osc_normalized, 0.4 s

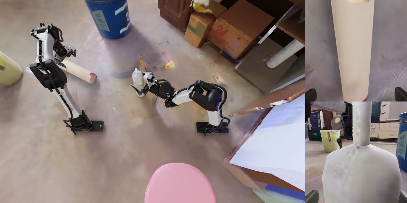R 243 76 208, 45 88 16, 89 -45 0, 93. L 402 531 148, 1 3 -100, 89 -45 -1, 94. Camera -169 -15 974, 34 0 -94, 1 -100 0

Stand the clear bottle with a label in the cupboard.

[-0.016, -0.011, 0.036, 0.027, -0.017, 0.004, 0.29, 0.000, 0.000, 0.000, 0.000, 0.000, 0.000, -1.00]
